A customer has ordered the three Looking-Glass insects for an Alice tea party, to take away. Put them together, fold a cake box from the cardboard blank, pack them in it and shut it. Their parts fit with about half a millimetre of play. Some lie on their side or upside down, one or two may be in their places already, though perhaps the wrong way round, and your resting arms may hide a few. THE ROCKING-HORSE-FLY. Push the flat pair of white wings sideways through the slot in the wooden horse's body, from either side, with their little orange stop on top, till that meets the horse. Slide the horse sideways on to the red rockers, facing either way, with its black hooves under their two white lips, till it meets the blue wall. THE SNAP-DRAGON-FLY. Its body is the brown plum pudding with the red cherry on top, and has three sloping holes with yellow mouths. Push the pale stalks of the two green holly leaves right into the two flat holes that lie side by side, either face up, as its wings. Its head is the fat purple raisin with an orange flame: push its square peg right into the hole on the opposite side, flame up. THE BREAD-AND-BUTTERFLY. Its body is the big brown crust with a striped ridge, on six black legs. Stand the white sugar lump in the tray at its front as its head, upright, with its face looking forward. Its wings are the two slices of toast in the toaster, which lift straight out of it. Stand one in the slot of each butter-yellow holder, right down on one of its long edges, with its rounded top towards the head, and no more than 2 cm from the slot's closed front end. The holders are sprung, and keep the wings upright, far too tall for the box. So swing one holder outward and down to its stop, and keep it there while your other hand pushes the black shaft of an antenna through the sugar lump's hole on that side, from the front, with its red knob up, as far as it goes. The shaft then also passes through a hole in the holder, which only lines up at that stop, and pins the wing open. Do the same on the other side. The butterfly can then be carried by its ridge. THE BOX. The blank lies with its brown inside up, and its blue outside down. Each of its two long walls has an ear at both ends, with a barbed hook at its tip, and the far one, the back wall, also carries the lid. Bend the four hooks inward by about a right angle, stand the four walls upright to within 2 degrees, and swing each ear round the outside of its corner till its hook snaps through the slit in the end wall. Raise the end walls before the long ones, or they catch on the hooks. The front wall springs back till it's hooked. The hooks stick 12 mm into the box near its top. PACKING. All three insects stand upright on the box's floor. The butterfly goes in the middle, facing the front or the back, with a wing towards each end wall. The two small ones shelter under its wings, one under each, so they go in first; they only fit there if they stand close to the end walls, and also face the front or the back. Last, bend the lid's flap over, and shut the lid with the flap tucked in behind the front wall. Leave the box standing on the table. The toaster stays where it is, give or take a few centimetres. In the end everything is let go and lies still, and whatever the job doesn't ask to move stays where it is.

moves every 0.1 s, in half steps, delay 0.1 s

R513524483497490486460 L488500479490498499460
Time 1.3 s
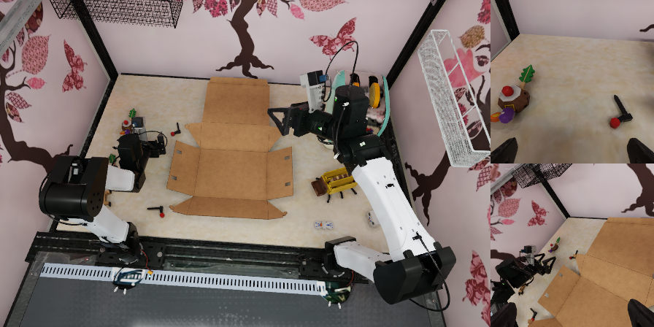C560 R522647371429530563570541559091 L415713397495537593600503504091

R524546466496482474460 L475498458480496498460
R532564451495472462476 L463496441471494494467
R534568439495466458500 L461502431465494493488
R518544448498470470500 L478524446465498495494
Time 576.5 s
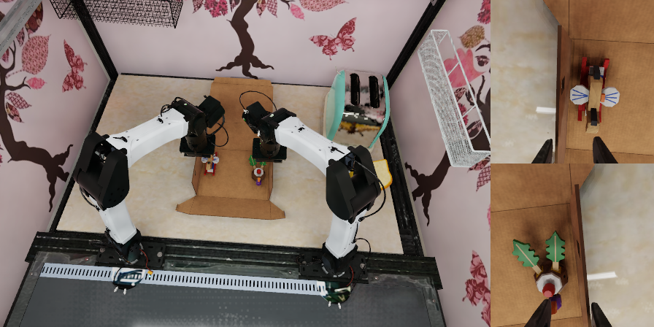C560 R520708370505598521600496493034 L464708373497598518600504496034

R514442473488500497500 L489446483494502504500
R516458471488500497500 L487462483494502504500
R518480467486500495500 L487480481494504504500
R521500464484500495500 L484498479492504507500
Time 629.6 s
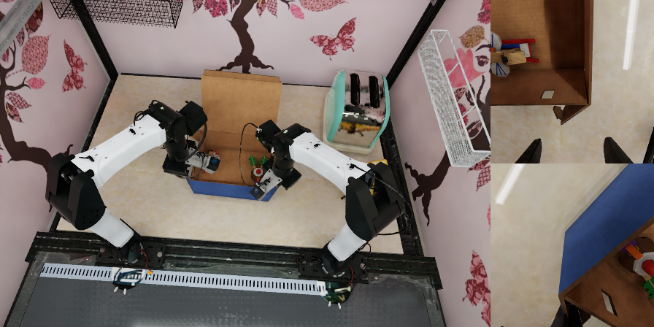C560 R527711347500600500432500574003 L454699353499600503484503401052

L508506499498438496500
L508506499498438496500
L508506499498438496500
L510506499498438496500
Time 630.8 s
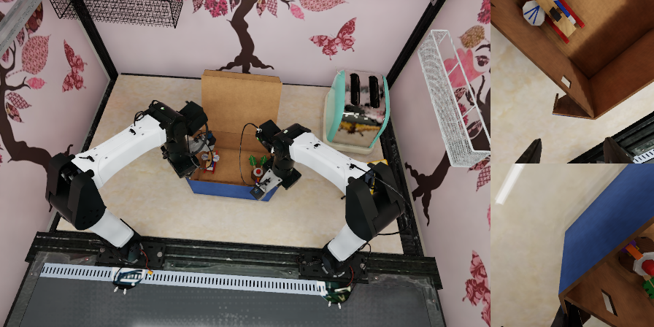C560 R527711347500600500432500574003 L455699353499600503565503424052

L512510499496438496500
L512510499496440498500
L512510501498440498500
L512510501498440498500
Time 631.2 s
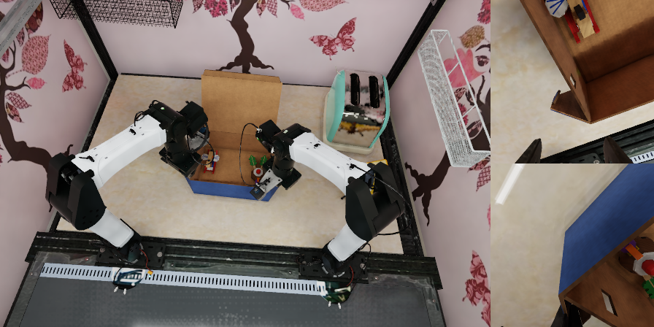C560 R527711347500600500432500574003 L455699353500600502584502445052

L510512501498440498500
L510512503498438498500
L510512503496438498500
L510512501496440498500
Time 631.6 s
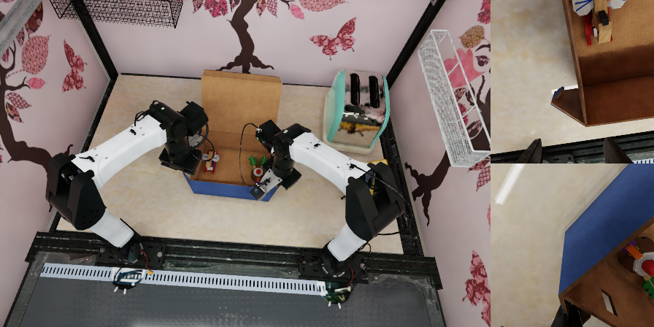C560 R527711347500600500432500574003 L456699352500600502596501471052

L510512503496440498500
L510512503498440500500
L510514503498438500500
L510514503498438500500
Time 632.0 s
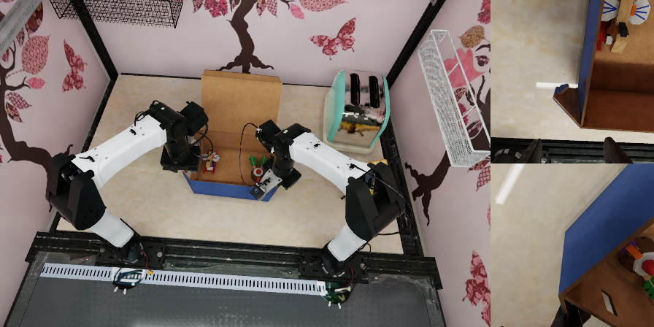C560 R527711347500600500432500574003 L456699352501600501600499499052

L510514503496438500500
L510520505496452500500
L510526505498464500500
L510530505498474500500
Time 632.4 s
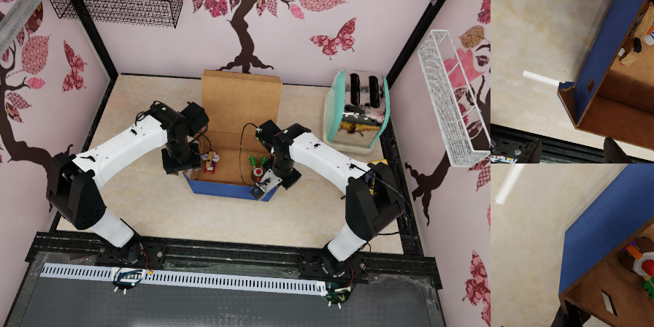C560 R527711347500600500432500574003 L456699352501600501597499525052

L508534503498478502500
L506534500496486502500
L504530500496490502500
L504526500496494502500
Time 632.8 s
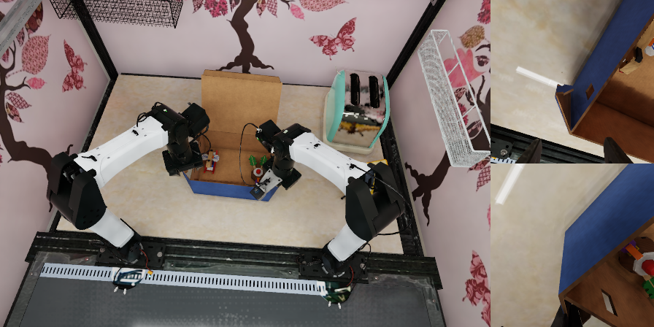C560 R527711347500600500432500574003 L457701353502600502594498534052

L502524500496496502500
L502522498496498504500
L502522498494500504500
L502522498494500504500
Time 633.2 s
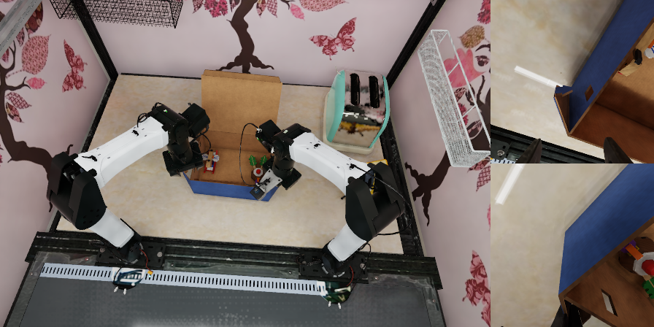C560 R527711347500600500432500574003 L457701353502600502593497535052

L502522498494500504500
L502522498
L502520498
L500518498
L500514498
L502514498
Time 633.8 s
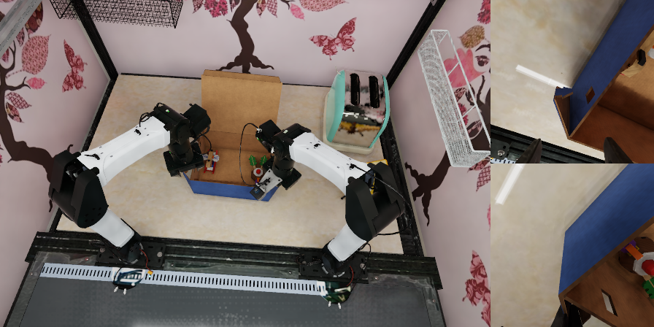C560 R527711347500600500432500574003 L458702353501600501593499536052

L502514498
L500514498
L502514498
L502514498
L502514498
L500514498
L502514498
L500512498
L500512498
L500510498
L500510498
L500510498
L500510498
L500510498
L500510498
L500510498
L500508498
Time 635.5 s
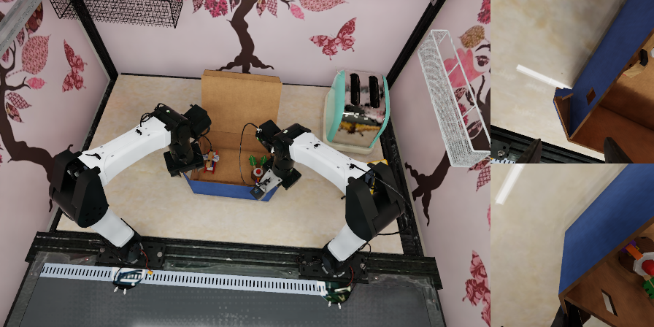C560 R527711347500600500432500574003 L457703353501600500594499535052

L502506500
hold
hold
hold
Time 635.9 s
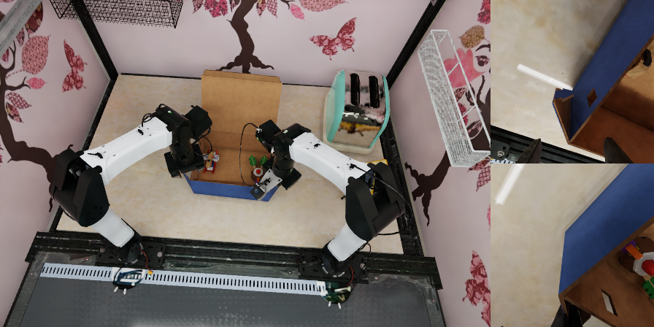C560 R527711347500600500432500574003 L458704353500600500593500535052

hold
L498502504500498500500
L495504510
L493506515500496500500
L493506515
L493504513
L495500510
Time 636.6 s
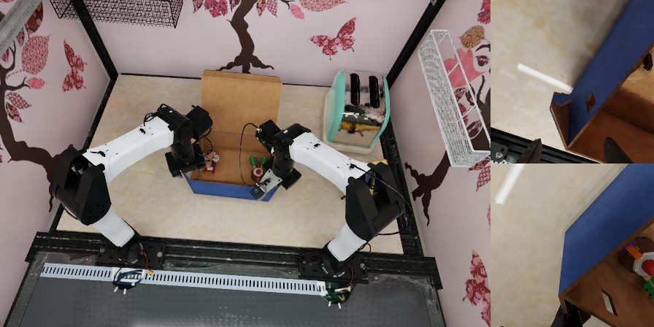C560 R527711347500600500432500574003 L458705354500600499593500536052

L495498508
L494498506
L494498506
L494498506
L494498506
L496498506
L498498504
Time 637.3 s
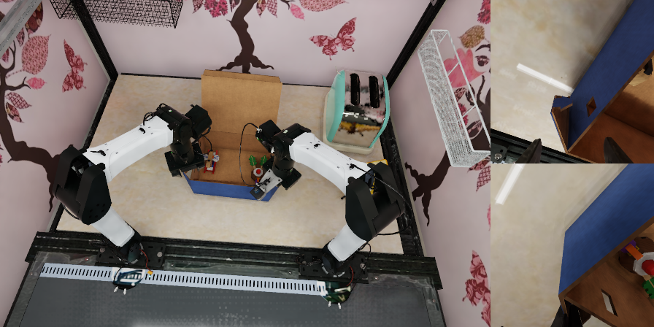C560 R527711347500600500432500574003 L457705354500600499593500537052

hold
hold
L500508502
L500518502
L500524500
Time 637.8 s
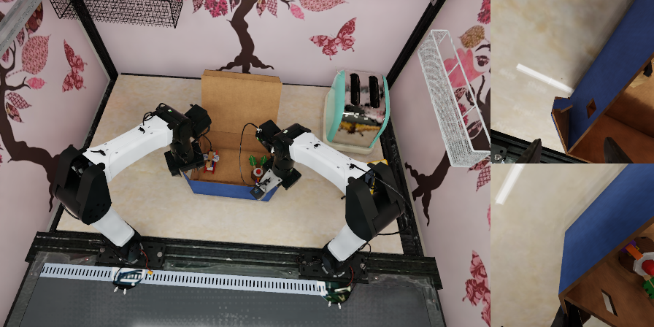C560 R527711347500600500432500574003 L457705355500600500593500537052

L498520498
L500518500
L500518502
L500522500
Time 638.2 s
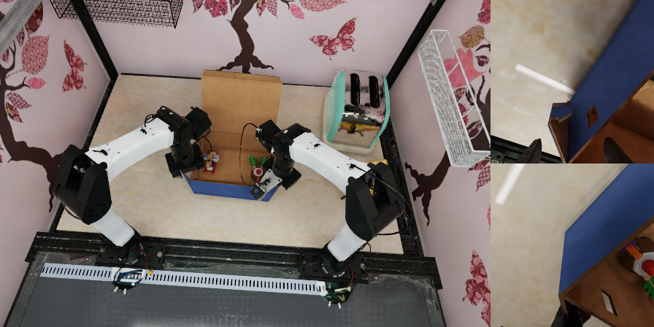C560 R527711347500600500432500574003 L457708355500600500593500537052

L498522500
L500518500
L500512500
L500508500
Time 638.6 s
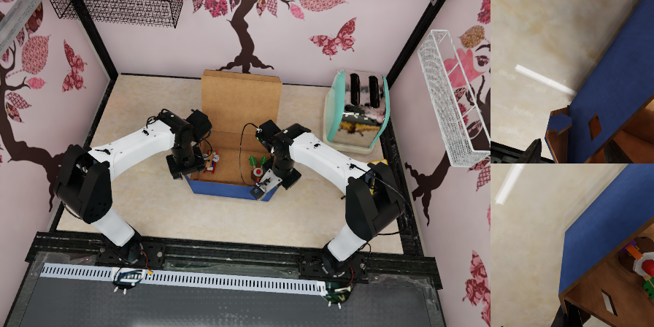C560 R527711347500600500432500574003 L457711355500600500593500537052

L498506498
L498504496
L498504496
L498502498
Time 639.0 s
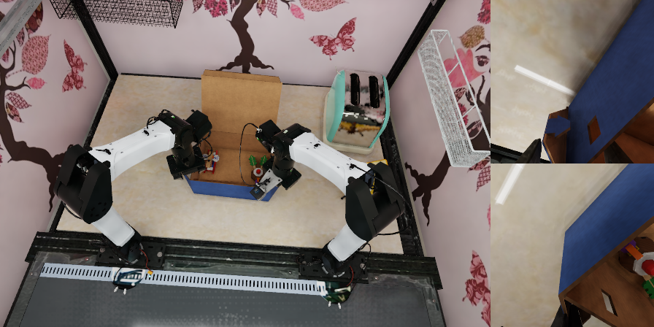C560 R527711347500600500432500574003 L457711355501600500593500537052

L498502498
L498502496
L498502496
L498502496
L498502498
L498502498
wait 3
L500502498498506500493
L500502498498512500493
L502500500498518500486
L504500500500520500486
L506498500500524500486
